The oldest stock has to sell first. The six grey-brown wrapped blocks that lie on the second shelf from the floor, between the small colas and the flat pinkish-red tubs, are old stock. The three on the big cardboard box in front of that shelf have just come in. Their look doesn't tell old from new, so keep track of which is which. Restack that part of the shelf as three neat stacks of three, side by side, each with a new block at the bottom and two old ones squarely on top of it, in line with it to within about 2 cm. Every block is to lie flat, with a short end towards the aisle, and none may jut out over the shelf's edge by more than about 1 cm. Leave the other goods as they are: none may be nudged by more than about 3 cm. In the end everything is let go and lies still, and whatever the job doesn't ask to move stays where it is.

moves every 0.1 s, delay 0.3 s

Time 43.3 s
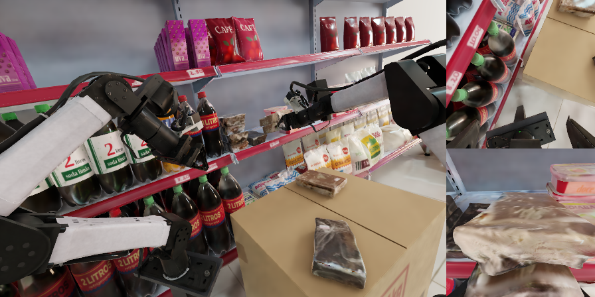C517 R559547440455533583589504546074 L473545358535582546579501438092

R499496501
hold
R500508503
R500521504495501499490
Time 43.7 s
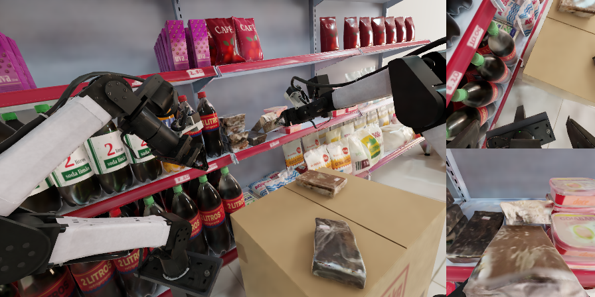C517 R558542440455529584588502547074 L473545358535582546579501438092

R501530505493501499490
R501530505493501499490
R501528505494501499490
R500526505495501499490
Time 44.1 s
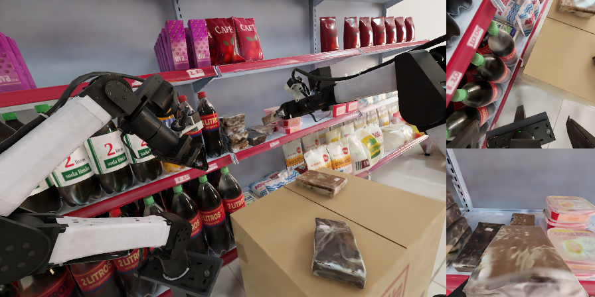C517 R558534439454524586588500547074 L473545358535582546579501438092

R501525505495501499490
R501523504495501499490
R501516503497500499490
R500507501
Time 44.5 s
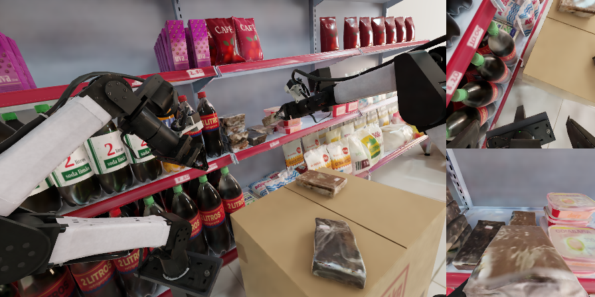C517 R559536439455526585588501547074 L473545358535582546579501438092

hold
hold
hold
R501499496502500501490 L500500500500500500460
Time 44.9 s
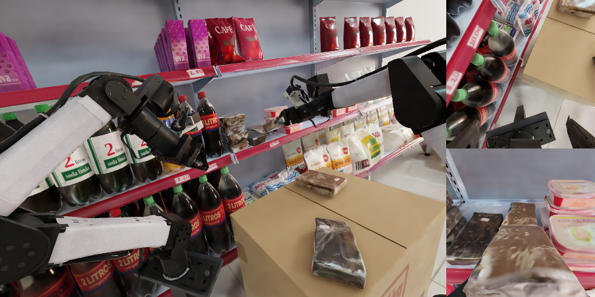C517 R559542440455530584589502546074 L473545358535582546579501438092

R502499494503500501490 L500500500500500500460
R506500486505500503490 L505500504500499500460
R509493479508500505490 L509500508500499500460
R511482471511499506490 L524499521501496500460
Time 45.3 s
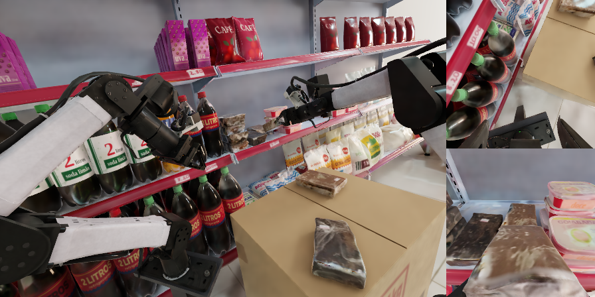C517 R559544441455528585589501546074 L473545358535582546579501438053

R515470467513499508490 L536500532502493501478
R517468466514499509490 L547502544503490502500
R517472466514499510490 L550502553504486503500
R520478466513499509490 L550501558506484503500
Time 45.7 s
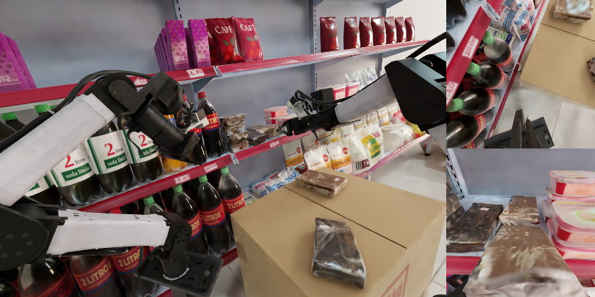C517 R560550436455522586589500546074 L480544361539580546576500436002

R524484466511499509490 L550496560509484501500
R535487466509500508490 L549489563512484499500
R544486466509501508490 L547486564513484498500
R551484469508502507490 L546485567514483497500
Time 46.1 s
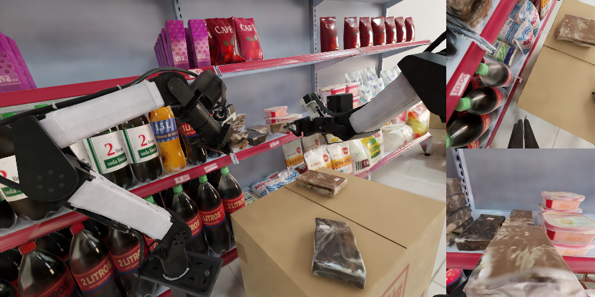C517 R566546428454503589589499546074 L499546378532580551582504443000

R552484472508503506490 L544487568514482496500
R547485478506502505490 L541487570515481495500
R541488483504502504490 L539486572515480495500
R530488487502501503490 L538486573516479494500
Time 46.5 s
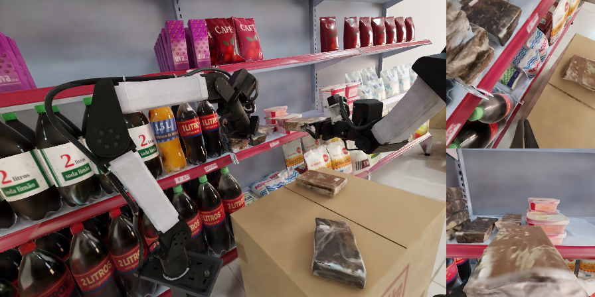C517 R583547418458490590591500542074 L521545402525572565590508456000

R521490489502500503490 L536486576516478492500
R512491491 L529489575515479492500
R507491492 L523490574514480492500
R504494494 L509494569511484494500
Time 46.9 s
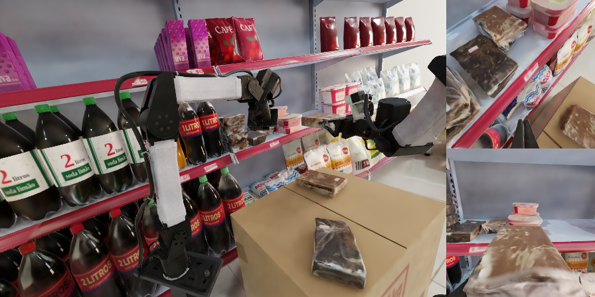C517 R596546416462487592592501538074 L539543424519559578596506472000

R504494495 L498497565508488496500
R504494495 L488500560505492498500
R504493495 L486501557504495499500
R505494495 L488505549
